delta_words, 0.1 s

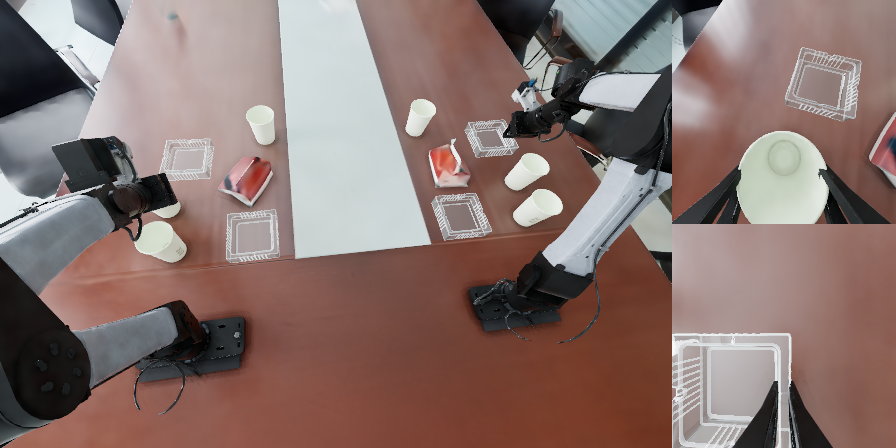R 562 559 599, -4 91 41, 100 0 10, 12. L -383 520 322, -26 76 60, 92 0 40, 69. Camera 597, 6 89 44, 100 -6 0

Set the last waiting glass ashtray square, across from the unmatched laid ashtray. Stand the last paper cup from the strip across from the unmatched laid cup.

R left 11 down 11 near 3 ccw 2 tipleft 4 close 12 L right 0 close 2
